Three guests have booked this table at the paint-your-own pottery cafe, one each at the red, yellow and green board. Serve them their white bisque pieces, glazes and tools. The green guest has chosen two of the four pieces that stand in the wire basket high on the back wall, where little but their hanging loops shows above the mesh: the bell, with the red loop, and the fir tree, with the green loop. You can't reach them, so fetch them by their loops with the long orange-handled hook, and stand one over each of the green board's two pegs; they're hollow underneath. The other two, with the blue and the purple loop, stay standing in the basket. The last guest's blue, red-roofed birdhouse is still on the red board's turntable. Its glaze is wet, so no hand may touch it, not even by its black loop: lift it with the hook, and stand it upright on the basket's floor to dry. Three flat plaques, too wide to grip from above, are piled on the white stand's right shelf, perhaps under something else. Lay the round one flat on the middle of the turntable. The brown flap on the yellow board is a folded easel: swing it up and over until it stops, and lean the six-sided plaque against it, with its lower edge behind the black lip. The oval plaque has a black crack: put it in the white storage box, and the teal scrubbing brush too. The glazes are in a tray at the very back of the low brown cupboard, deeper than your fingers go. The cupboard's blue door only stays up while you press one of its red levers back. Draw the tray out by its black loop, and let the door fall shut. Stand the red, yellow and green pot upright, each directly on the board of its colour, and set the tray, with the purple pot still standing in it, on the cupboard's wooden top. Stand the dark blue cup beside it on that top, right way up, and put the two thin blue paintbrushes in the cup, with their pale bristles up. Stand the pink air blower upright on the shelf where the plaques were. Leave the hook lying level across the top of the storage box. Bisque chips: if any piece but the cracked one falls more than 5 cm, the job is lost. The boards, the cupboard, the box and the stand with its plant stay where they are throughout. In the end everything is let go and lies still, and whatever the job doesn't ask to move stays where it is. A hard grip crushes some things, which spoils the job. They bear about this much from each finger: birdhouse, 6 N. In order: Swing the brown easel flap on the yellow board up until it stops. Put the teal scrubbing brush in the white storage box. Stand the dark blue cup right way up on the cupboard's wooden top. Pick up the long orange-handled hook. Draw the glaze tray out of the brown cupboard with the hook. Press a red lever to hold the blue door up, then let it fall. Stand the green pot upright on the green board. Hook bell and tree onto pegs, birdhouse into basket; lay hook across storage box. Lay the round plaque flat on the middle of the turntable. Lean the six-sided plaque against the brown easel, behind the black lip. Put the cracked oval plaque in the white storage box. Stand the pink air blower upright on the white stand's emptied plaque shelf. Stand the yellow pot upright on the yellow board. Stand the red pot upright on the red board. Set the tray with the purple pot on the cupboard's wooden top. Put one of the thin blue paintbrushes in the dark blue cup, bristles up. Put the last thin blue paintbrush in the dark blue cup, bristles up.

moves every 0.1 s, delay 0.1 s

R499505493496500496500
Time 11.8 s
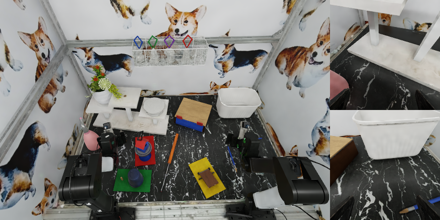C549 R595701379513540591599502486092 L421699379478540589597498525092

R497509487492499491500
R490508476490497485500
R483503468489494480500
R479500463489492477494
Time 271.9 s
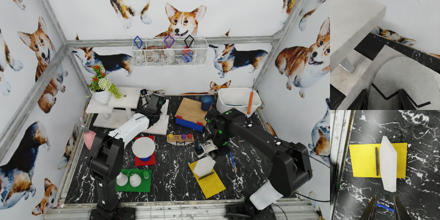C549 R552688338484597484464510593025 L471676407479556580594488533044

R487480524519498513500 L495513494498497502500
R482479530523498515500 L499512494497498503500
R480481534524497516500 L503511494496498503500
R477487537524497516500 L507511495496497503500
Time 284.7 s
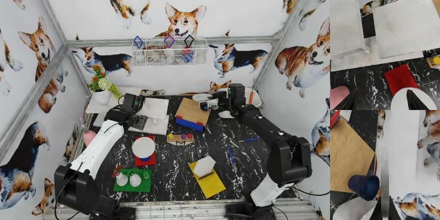C549 R557662410457547577494413549007 L458665378503578562593521469067

R536508489484504493494 L477498488507503494510
R542509489483506493494 L468503484507502494505
R534510490486505494494 L478500488506502495500
R535513489484505494494 L481499490507503495510
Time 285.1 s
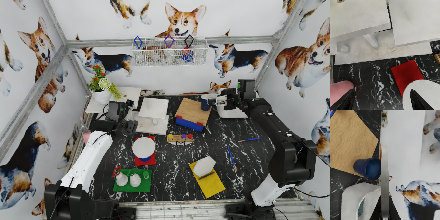C549 R568658408464555576494418557007 L446667373504576565595518473077

R537516487482505493494 L479500491508504495510
R542512488481506493494 L470505487508503495505
R535517491483505494494 L479501490507503496500
R534525490480505494494 L483499492509504496505
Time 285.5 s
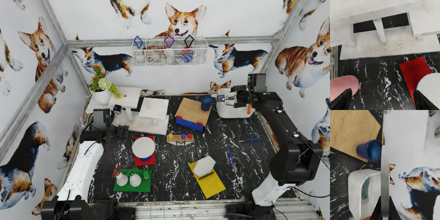C549 R580654407473562574495423563007 L435669368505572569596516477086

R534529488478505494494 L480500493510504496505
R539526489477506494494 L471504489510503495500
R533524489481505495494 L480500493508504496500
R532525488481505496494 L483499496509505497500
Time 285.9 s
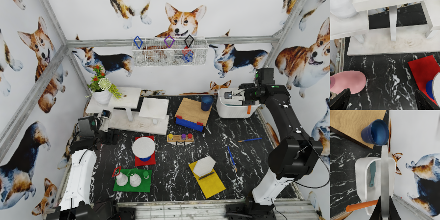C549 R591654406482571568497430572007 L424672365504568573597513482091

R530528488479505496494 L480501496511505497500
R533528491478507496494 L471506493511503496500
R528528491480506496494 L479503495510503497500
R524531491481506497494 L483502499510505497500
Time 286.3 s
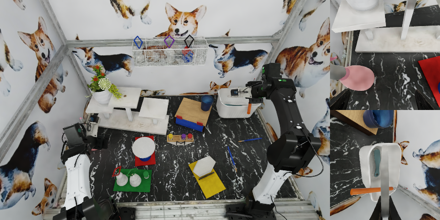C549 R602654406491578562501438579007 L411675361503563578599511488091

R519533494481505497494 L480506501510504497500
R520533500481506497494 L472514499508502496500
R517532499483506498494 L480512499507502497500
R508538506486504499494 L482511503508503497500
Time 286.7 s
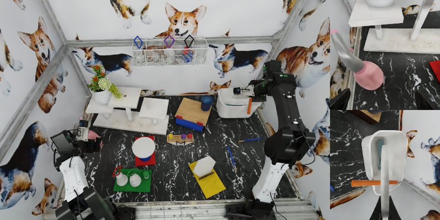C549 R606656408497582556503444583007 L403679360503559581599508491091

R498542513488502500494 L481511507509504496500
R496537513490500501494 L485509506507504497500
R494542514490500501494 L489510507506504497500
R492546513489499501494 L493508509507505497500
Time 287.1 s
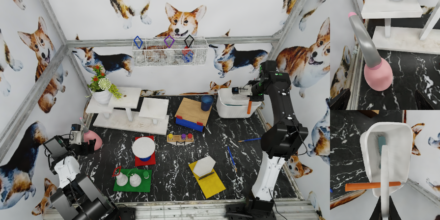C549 R607664413499585552505448585007 L394684361503555583600505493091

R492549516489499501494 L492510509507504496500
R491554518489499501494 L494512508505504496500
R491557515488500501494 L499509505504504496500
R491556513487500501494 L501507504503503496500
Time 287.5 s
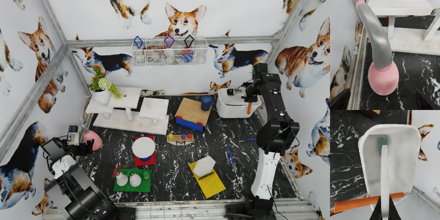C549 R605672419499587549505452587007 L390688363505553585600502493091

R493542507489500500494 L503505502503503497500
R494539504490499500494 L505503501502503497500
R495538500489499501494 L506501500502503497500
R496534499490499501494 L507501500502503497500
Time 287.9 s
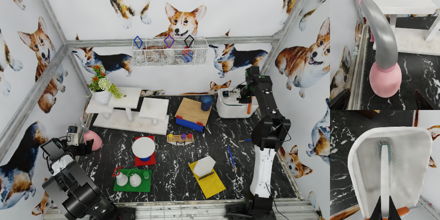C549 R603681424499589546505454589007 L389689364506552585600502492091

R496536499489499501494 L506501500502503497500
R495538495488499501494 L507502500501503497500
R494537496488499501494 L506502499501502497500
R494537494488499501494 L505502499
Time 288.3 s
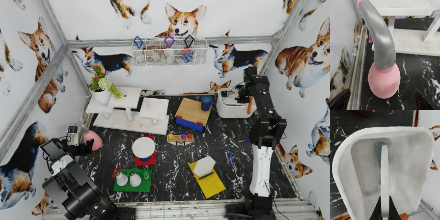C549 R603684427499589546505454589007 L390689364508551586600501491091

R495535493488499501494 L503501499
R495534492488499501494
R496532494489499500494
R496531492489499500494
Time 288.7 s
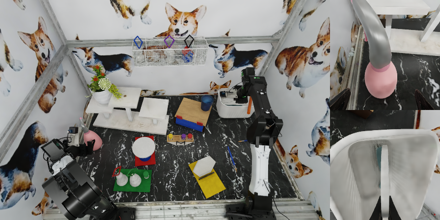C549 R602686429499589545505455589007 L391690364510550586599499489091

R496530489489499501494
R497529486488499501494
R497526487490499501514
R497523488490499501514
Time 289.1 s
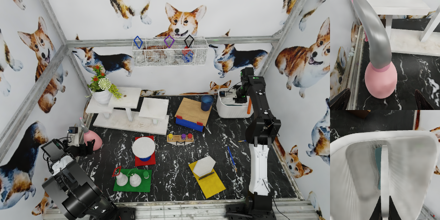C549 R602687430499589545504455589008 L391690364510550586599499490091

R497522488491499501511
R497518489492499501500
R497522487490499501500
R497519487491499501500
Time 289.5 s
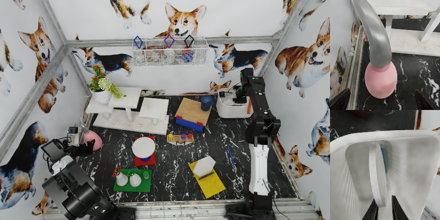C549 R602688430499589545505455589020 L391690364510550586599499490091

R496518488491499501500
R496519487491499501500
R497518488491499501500
R497518491493499501500
